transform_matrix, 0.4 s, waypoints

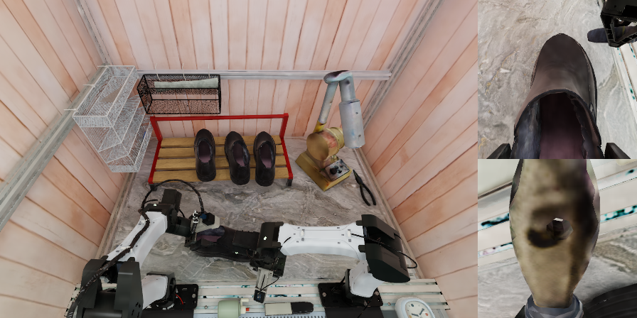R 69 -28 66, -6 -7 -100, 33 94 -9, 33. L 169 151 116, -1 -83 -56, -100 0 1, 68. Camera -120 78 871, 64 -2 -77, -1 -100 1
right matrix: -0.944 0.325 -0.058 0.069 0.329 0.942 -0.072 -0.028 0.031 -0.087 -0.996 0.066; gripper: 0.033
left matrix: 0.008 -1.000 -0.011 0.169 -0.558 0.005 -0.830 0.151 0.830 0.013 -0.558 0.116; gripper: 0.068

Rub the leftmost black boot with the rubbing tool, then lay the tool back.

right matrix: -0.947 0.319 -0.035 0.095 0.317 0.947 0.050 0.014 0.049 0.036 -0.998 0.067; gripper: 0.000
left matrix: -0.001 -1.000 0.006 0.173 -0.590 -0.004 -0.807 0.156 0.807 -0.004 -0.590 0.110; gripper: 0.027
